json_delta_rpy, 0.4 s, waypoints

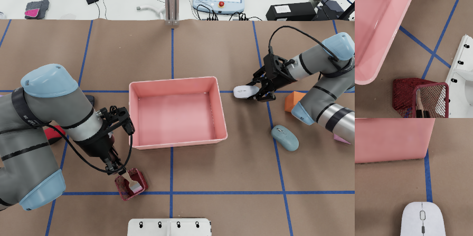R 581 -322 26, 1 50 -87, 100 -2 0, 56. L 271 139 130, -45 -25 -86, -74 -43 52, 6. Camera 228 -18 684, 34 -1 -94, -1 -100 1

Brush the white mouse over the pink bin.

{"right": {"position": {"x": -0.4, "y": 2.1, "z": 34.4}, "rotation": {"roll": 0.0, "pitch": -0.2, "yaw": 0.0}, "grip": 0.18}, "left": {"position": {"x": 5.3, "y": 2.2, "z": 27.9}, "rotation": {"roll": -0.1, "pitch": -0.1, "yaw": 0.0}, "grip": 0.00}}
